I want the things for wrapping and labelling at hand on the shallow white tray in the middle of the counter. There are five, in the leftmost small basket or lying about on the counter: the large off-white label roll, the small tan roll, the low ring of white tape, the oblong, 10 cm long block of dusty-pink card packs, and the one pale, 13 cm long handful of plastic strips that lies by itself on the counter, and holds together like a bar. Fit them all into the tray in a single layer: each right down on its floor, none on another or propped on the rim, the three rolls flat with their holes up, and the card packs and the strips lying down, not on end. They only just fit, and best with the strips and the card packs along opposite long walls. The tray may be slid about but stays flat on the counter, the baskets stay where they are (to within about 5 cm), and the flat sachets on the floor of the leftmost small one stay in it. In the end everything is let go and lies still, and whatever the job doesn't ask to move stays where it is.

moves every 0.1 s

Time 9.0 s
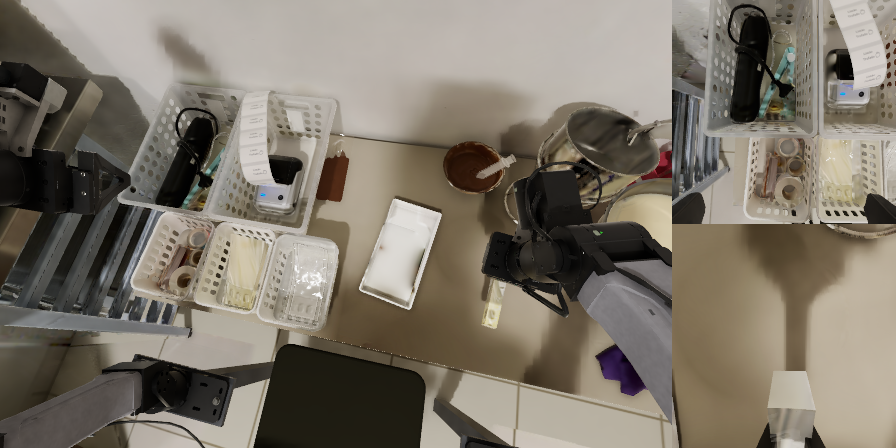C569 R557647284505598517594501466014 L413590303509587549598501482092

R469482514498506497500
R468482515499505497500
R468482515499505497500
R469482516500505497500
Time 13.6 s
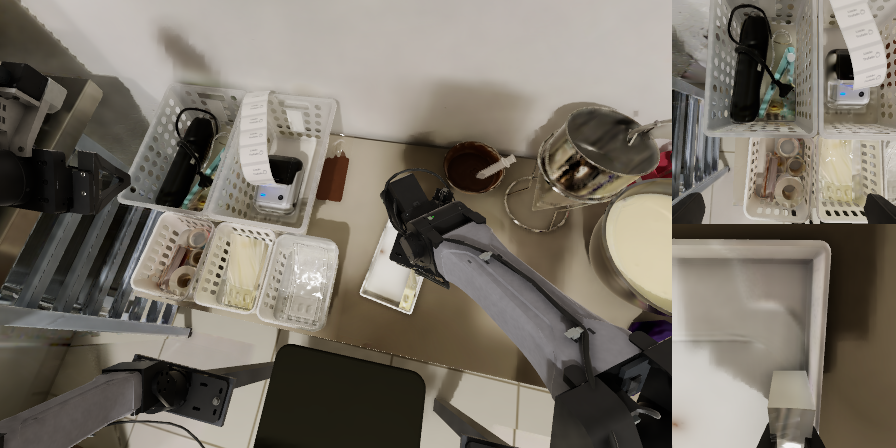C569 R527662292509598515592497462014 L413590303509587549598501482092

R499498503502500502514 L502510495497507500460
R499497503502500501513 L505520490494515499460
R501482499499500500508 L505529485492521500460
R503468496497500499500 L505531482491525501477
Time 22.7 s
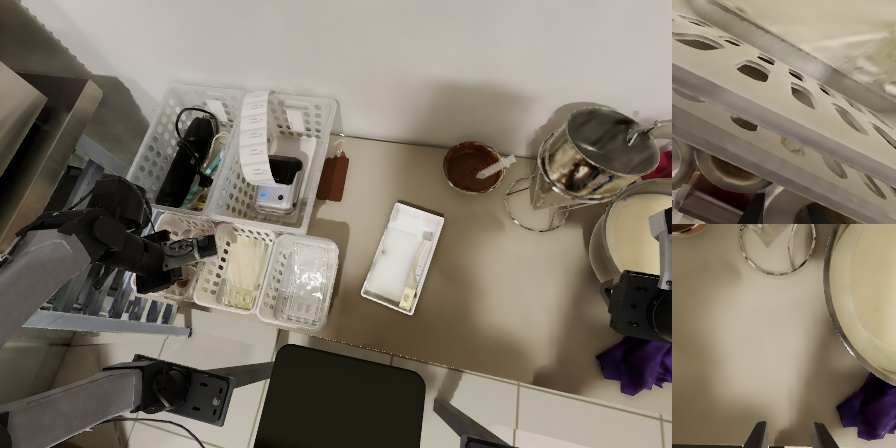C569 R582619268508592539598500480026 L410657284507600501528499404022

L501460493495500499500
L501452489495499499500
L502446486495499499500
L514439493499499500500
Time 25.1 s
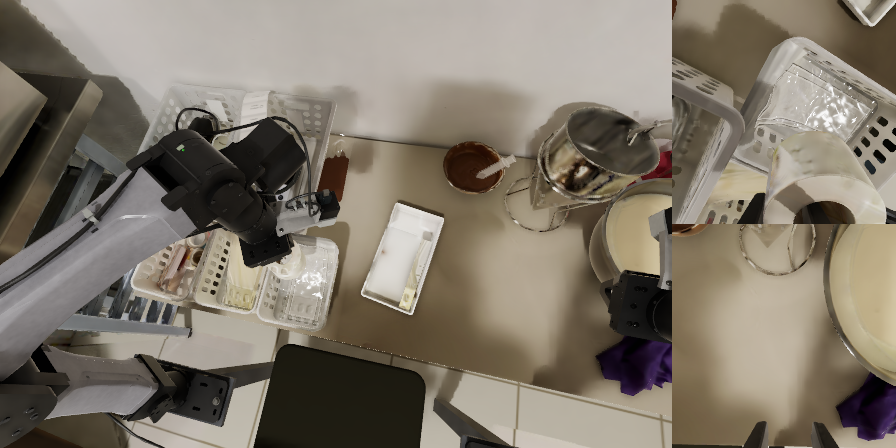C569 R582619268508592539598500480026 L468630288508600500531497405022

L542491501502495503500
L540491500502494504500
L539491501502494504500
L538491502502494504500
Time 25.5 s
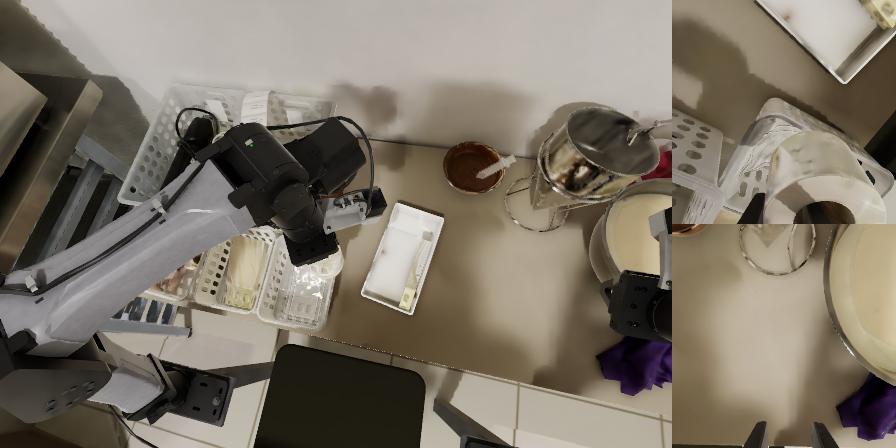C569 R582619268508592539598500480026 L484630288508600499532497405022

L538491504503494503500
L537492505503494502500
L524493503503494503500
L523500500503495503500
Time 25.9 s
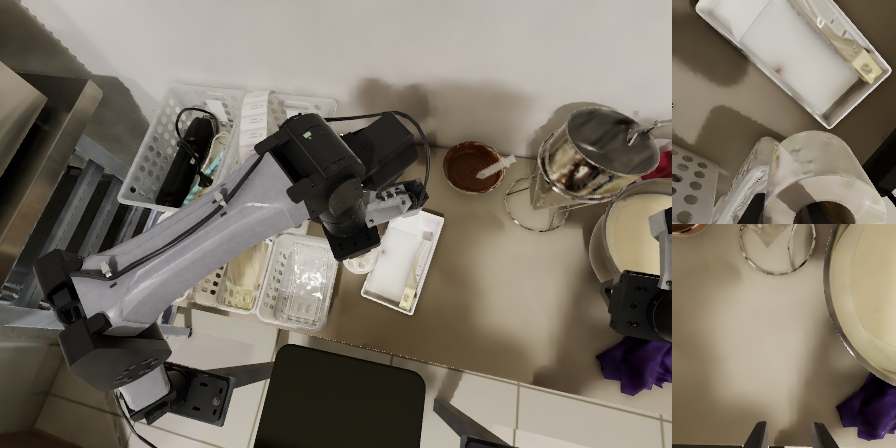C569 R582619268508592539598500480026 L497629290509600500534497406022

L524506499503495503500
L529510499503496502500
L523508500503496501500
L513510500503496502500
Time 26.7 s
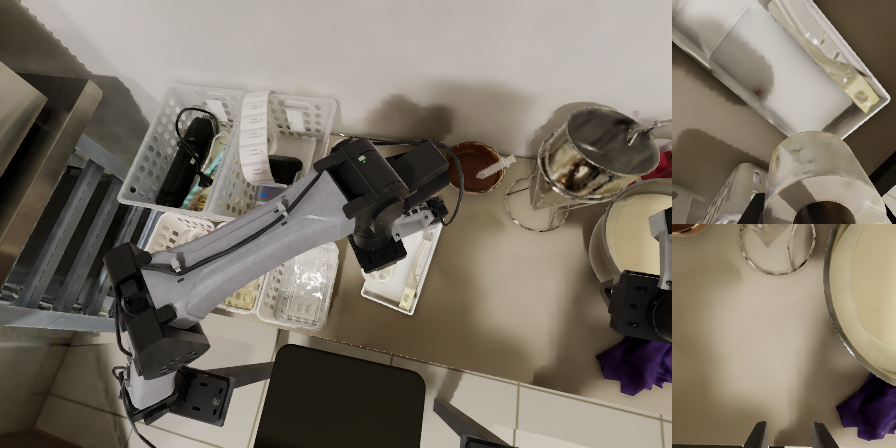C569 R582619268508592539598500480026 L504639287505600497537496407022

L508505503506498499500
L508504503506498499500
L506504503505498499500
L505505502505498499500
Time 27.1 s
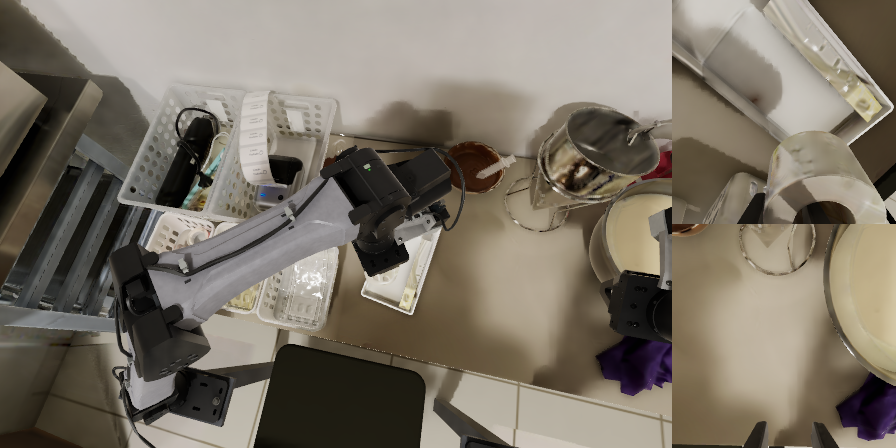C569 R582619268508592539598500480026 L505642287505600498537496407022

L505504502505498499500
L505500502505498499500
L506495503506498499500
L505494503506498499500
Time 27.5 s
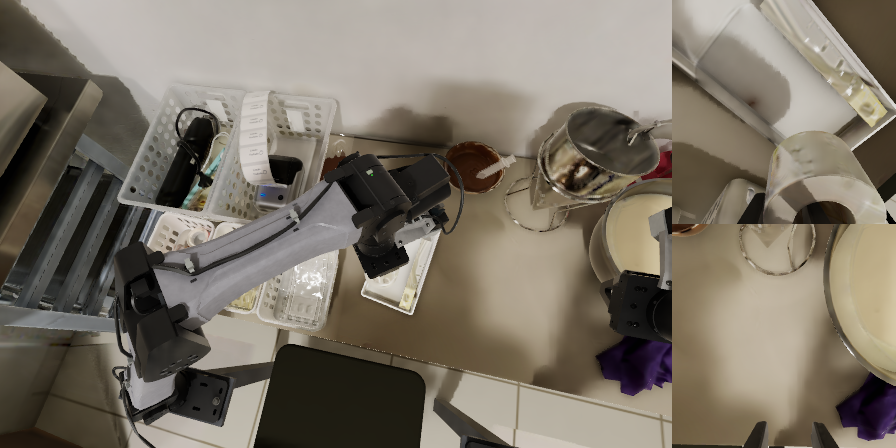C569 R582619268508592539598500480026 L505644287505600498537496407022

L504494503505498499500
L504494504505498499500
L503494504505498499500
L503494503504499499500
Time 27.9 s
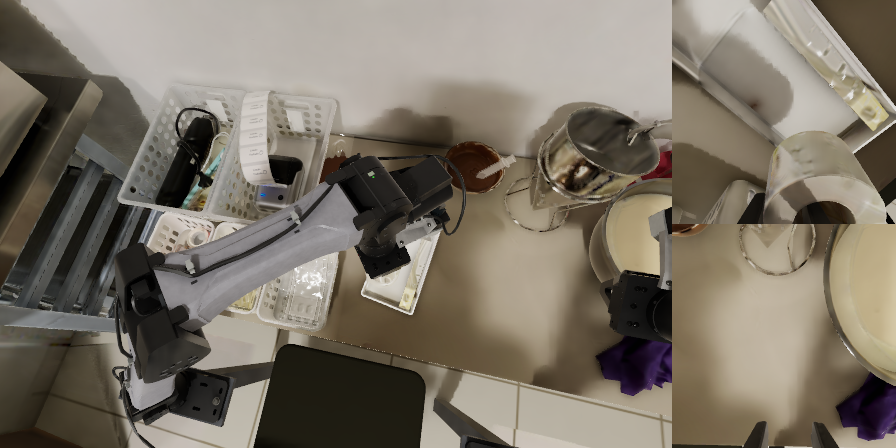C569 R582619268508592539598500480026 L506645287505600500538498408022

L502494502504499499500
L501494502
L501494502
L500494501
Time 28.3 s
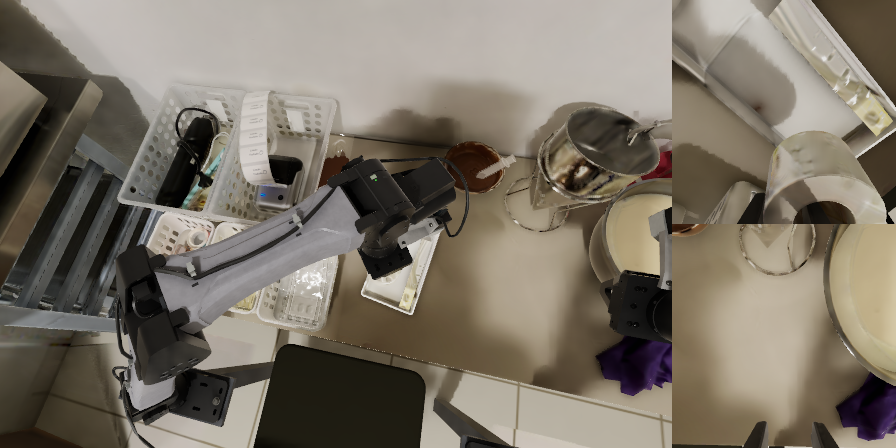C569 R582619268508592539598500480026 L506645287504600502539500408022

L500494500
L500495500
L500495500
L500497500
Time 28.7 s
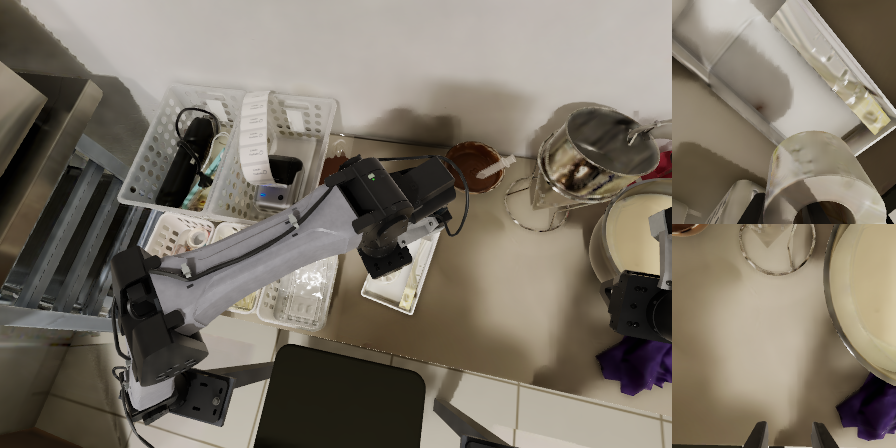C569 R582619268508592539598500480026 L506643288506600503539500408022

hold
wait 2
L505506495
L509510491500501499500
L508515489
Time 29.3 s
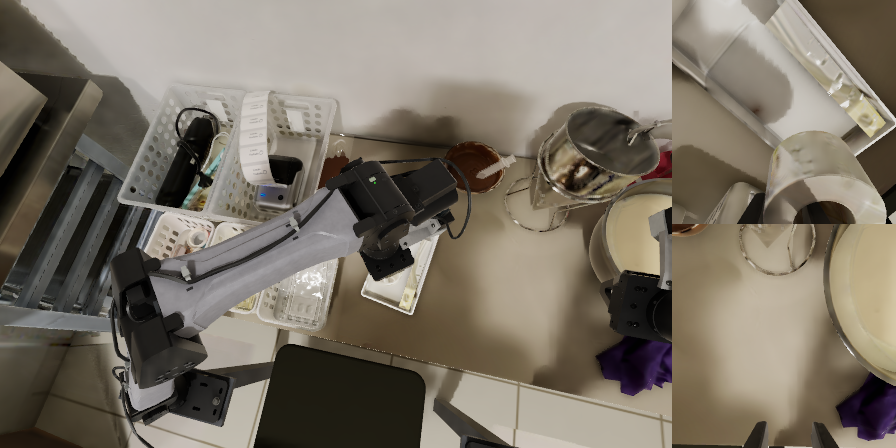C569 R582619268508592539598500480026 L508644286506600503538500408022

L504519489499501501500
L502512495
L503504500
L503502501
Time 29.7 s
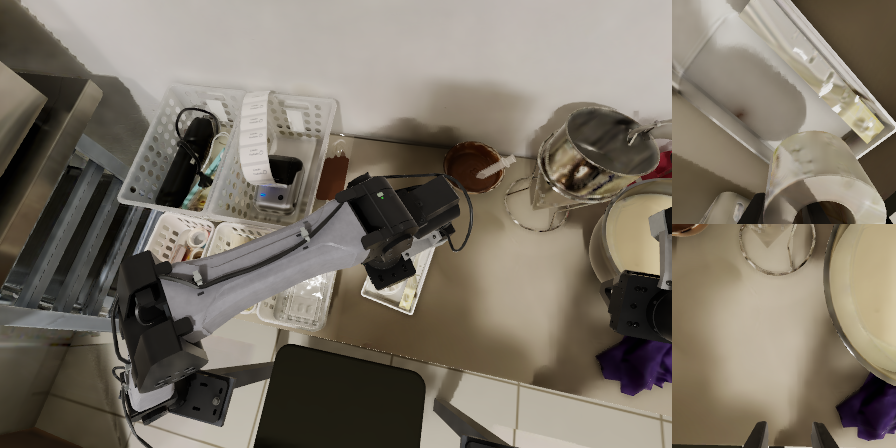C569 R582619268508592539598500480026 L508648284505600502537500407021

L502502500
hold
L500502499
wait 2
L502508500500500499500
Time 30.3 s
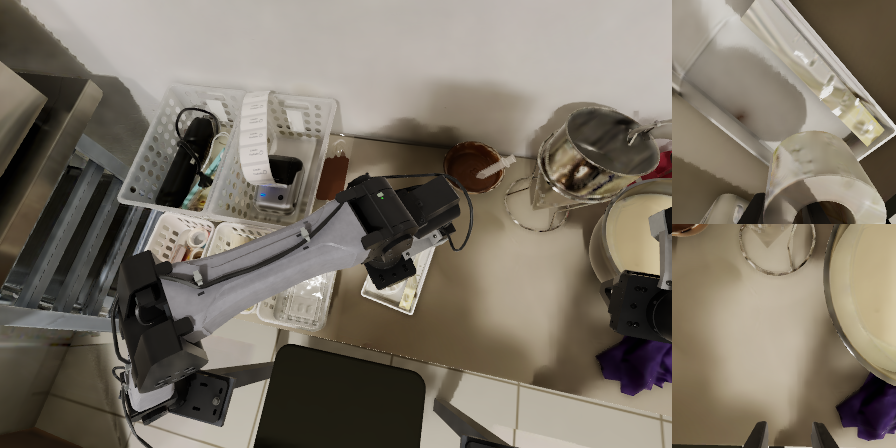C569 R582619268508592539598500480026 L508648284506600503538500407021

L505515502
L502520500
L500522499500500500500
L497522497
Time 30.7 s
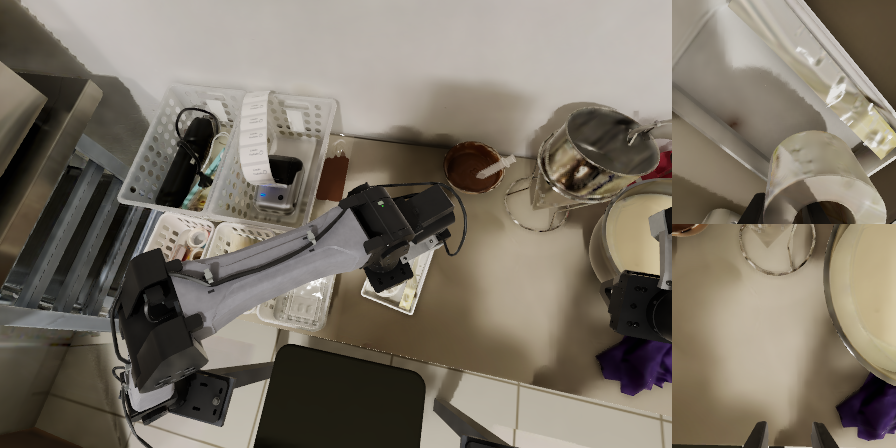C569 R582619268508592539598500480026 L507654284505600502538500408021

L498517497
L502511499
L503506500
L504501501501501498514
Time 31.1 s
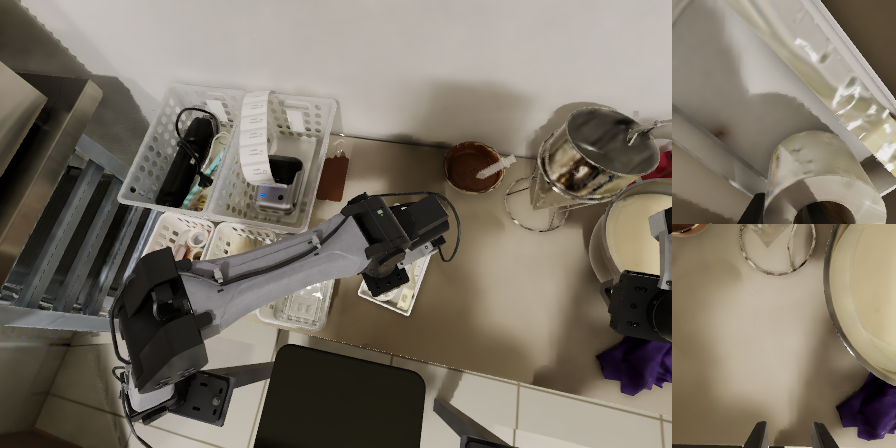C569 R582619268508592539598500480026 L507659283504600502538500408023

L503500501500501499510
L502499500500501499506
hold
hold
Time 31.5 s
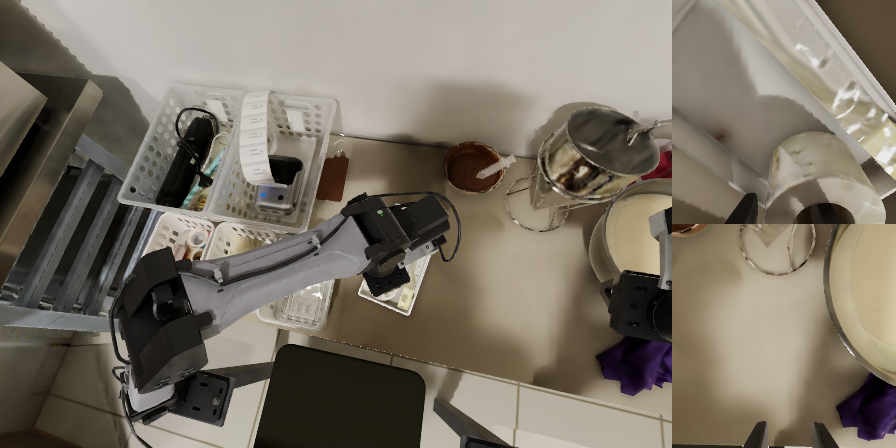C569 R582619268508592539598500480026 L507659283505600502538500408032

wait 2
L498487499499501501500
L495475497498500503500
L492460498500503500500
L487450496500507499500
L472455492500509499494
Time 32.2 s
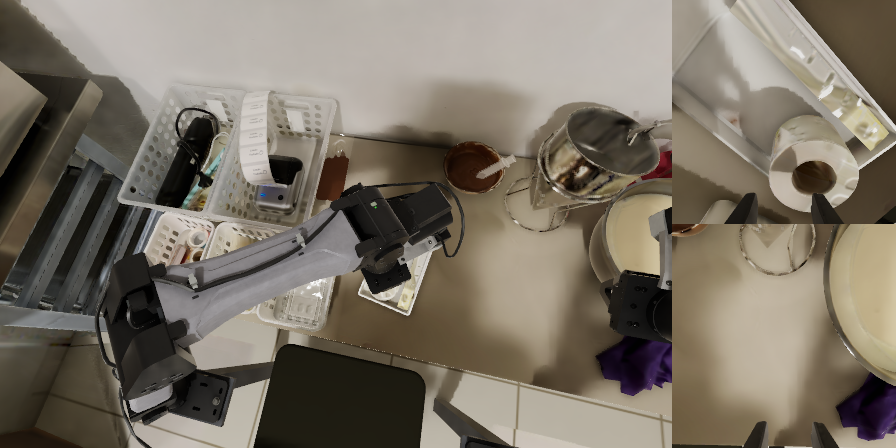C569 R582619268508592539598500480026 L507648283508600504535501406030

L463462491499511499494
L458474488498511500492
L452485488497510503495
L452491487496510504500
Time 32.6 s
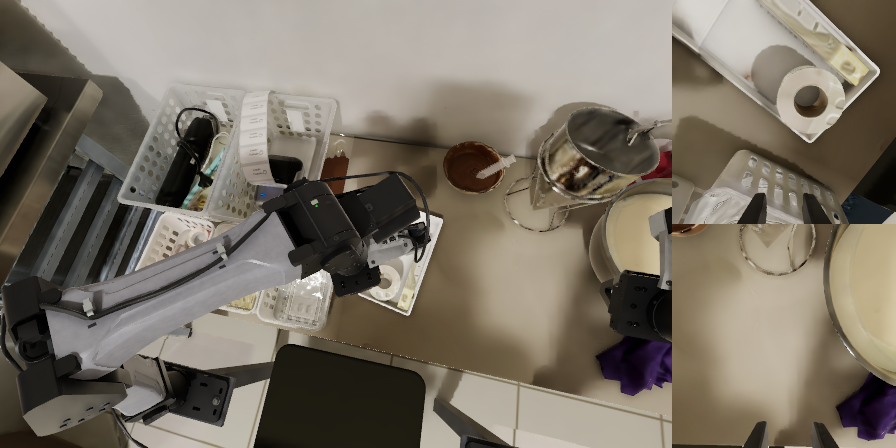C569 R582619268508592539598500480026 L496637281512599506527503404022

L452492485495511504500
L466495488495509503500
L465494488495509503500
L463495486494509502500
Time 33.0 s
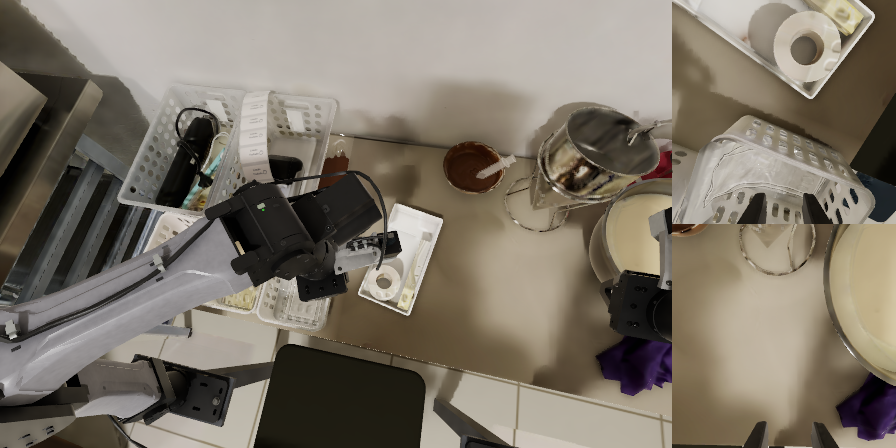C569 R582619268508592539598500480026 L485634278512599506519503402022

L453493484494510503500
L464493487494508502500
L465494488495509502500
L461499488494510502500
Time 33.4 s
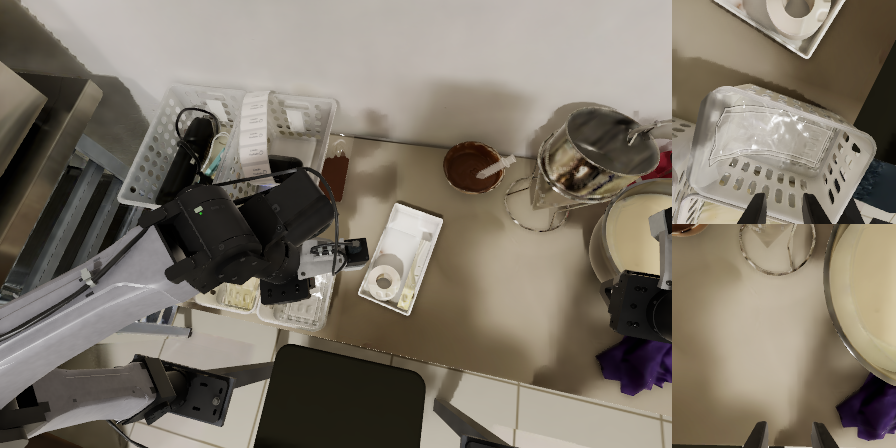C569 R582619268508592539598500480026 L475630276514599505512504401022

L452501487494510502500
L449499489494511501500
L451499490494512501500
L451503491493513501500
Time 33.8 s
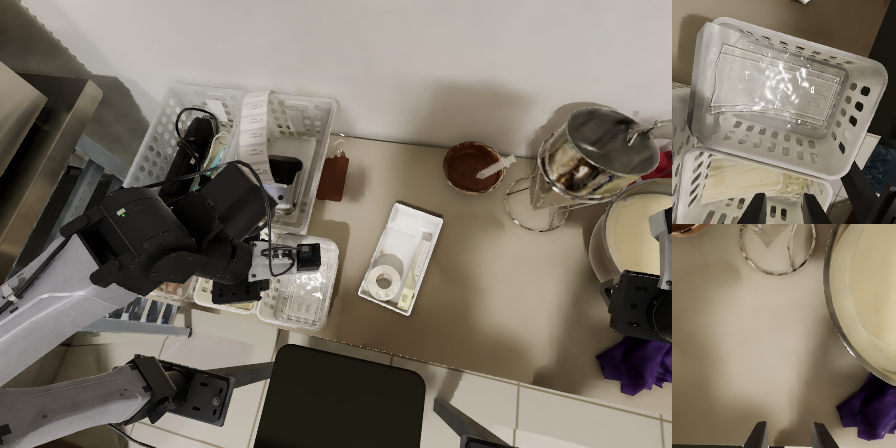C569 R582619268508592539598500480026 L460628276515599505506504400022

L466506490493512502500
L466506489492512501500
L464504489493513500500
L455504490492513500500
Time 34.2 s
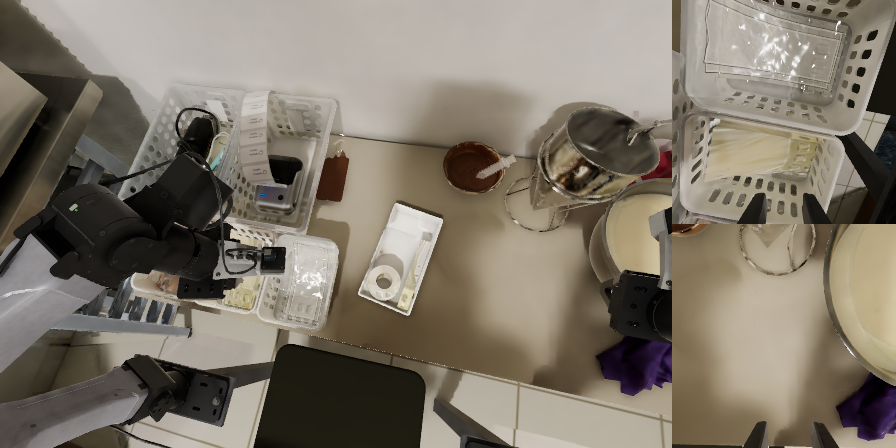C569 R582619268508592539598500480026 L448628277515599504498504400022

L453503494493514500500
L456504498494515499500
L458505500494516499500
L462507504494517499500
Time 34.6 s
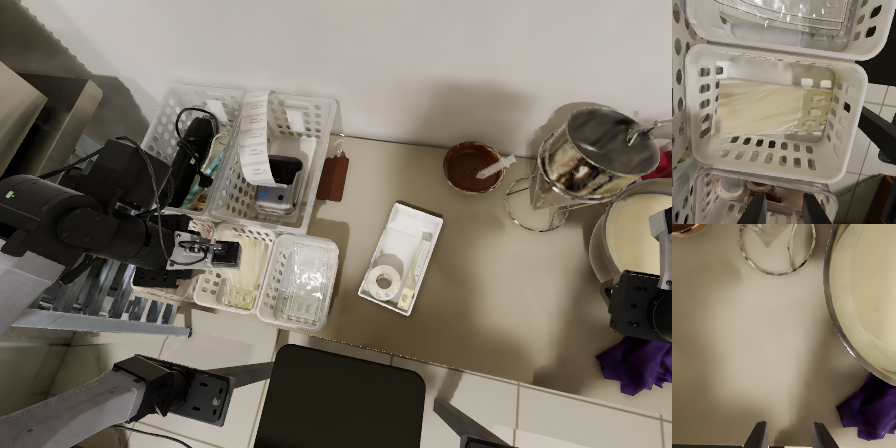C569 R582619268508592539598500480026 L432628282515599504491506401022

L466507508494517498500
L471508510493517497500
L481506508492514497500
L489508505493512496500
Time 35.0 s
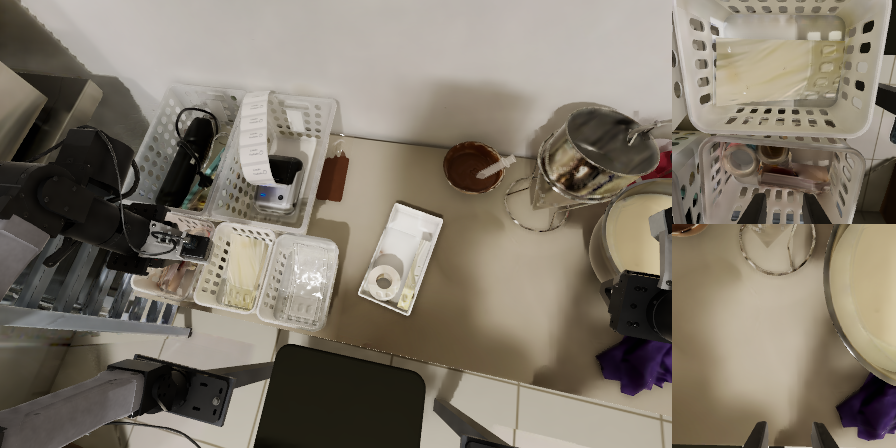C569 R582619268508592539598500480026 L422631286514599501481504402022

L493511501494510496500
L493514499494507496500
L495516499494505496500
L497518499494504496500
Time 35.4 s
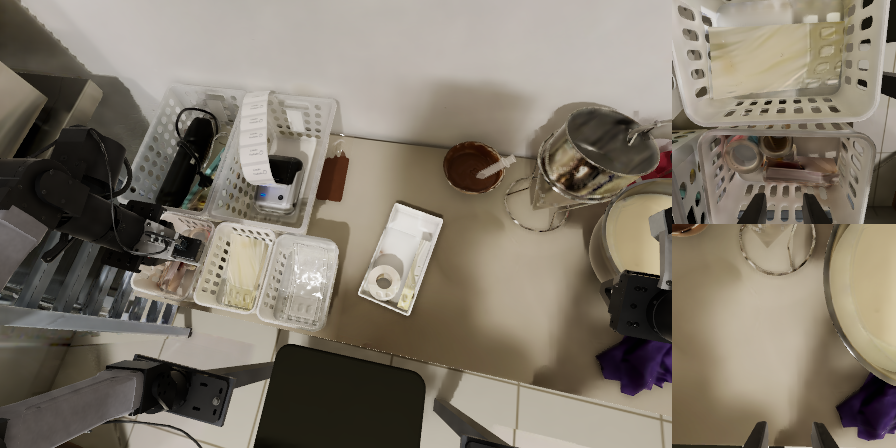C569 R582619268508592539598500480026 L418632287514599501475504403022

L498518499493504496500
L498516499494503496500
L498516499494502496500
L498515498494502496500
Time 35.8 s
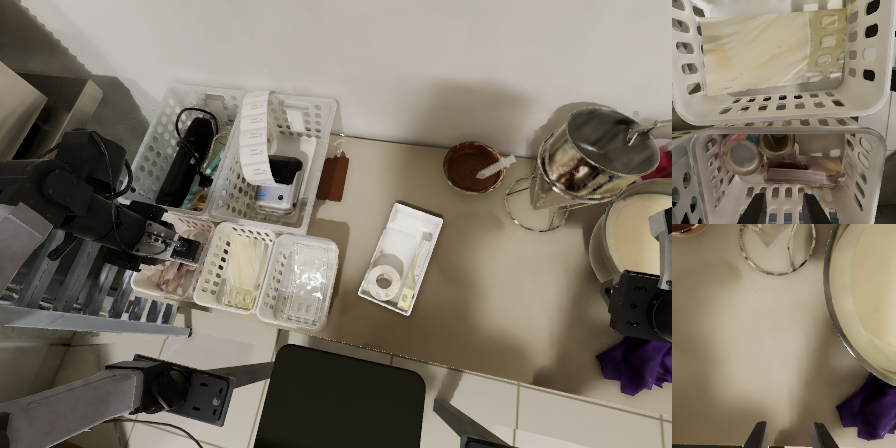C569 R582619268508592539598500480026 L417635288514599500472504404022

L499515498493502496500
L500512497493502496500
L502511496493501496500
L503509495494500496500
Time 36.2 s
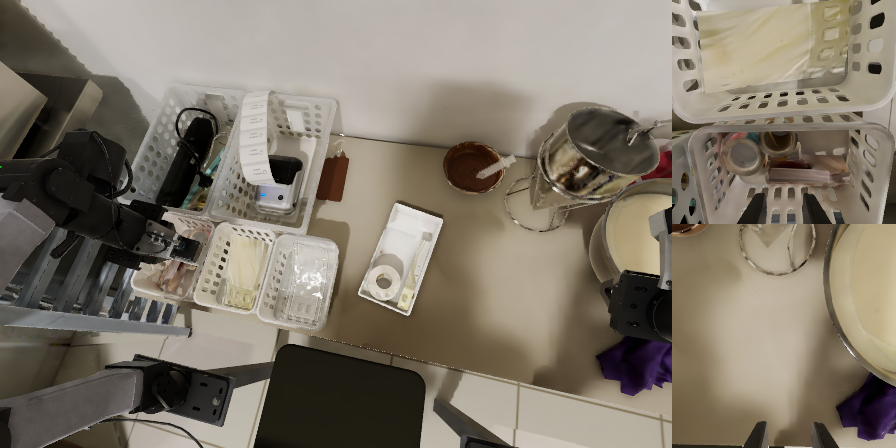C569 R582619268508592539598500480026 L416636289514599500471504404022

L503509494494500496500
L503509494493500496500
L503508494493500496500
L503506494494500496500
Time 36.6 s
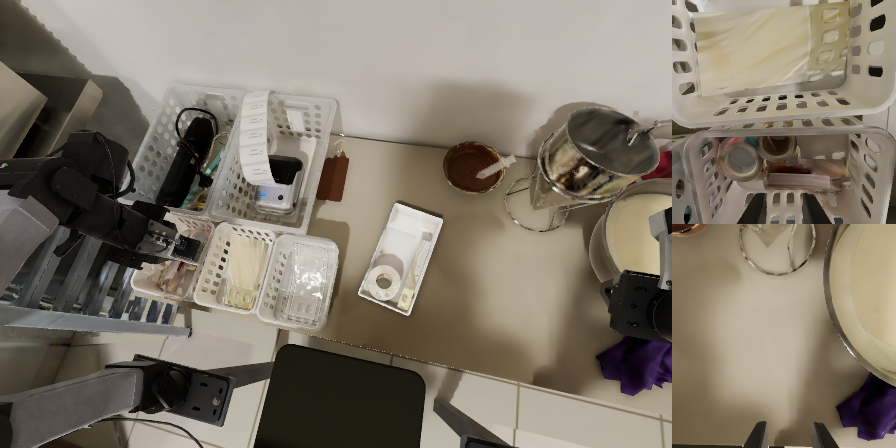C569 R582619268508592539598500480026 L416638289516599497471502404022

L502503494496500497500
L501501495497500498500
L501501495
L500501495
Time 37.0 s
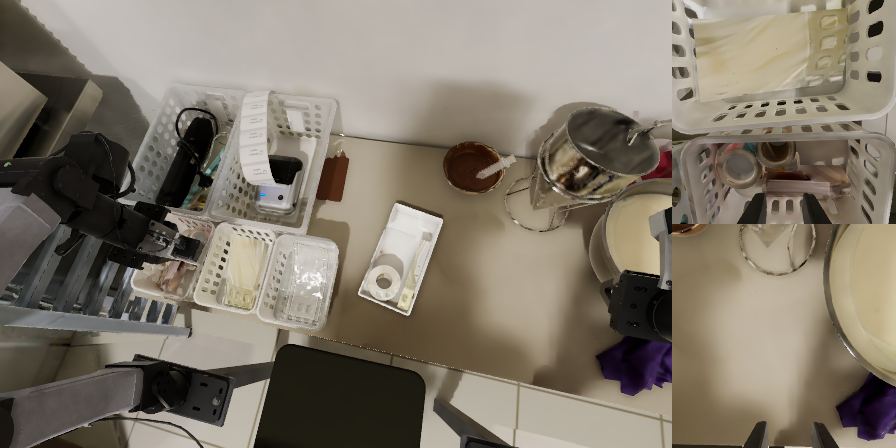C569 R582619268508592539598500480026 L417638289518598496471502404022

L500500495
L500500496
L500500497
hold
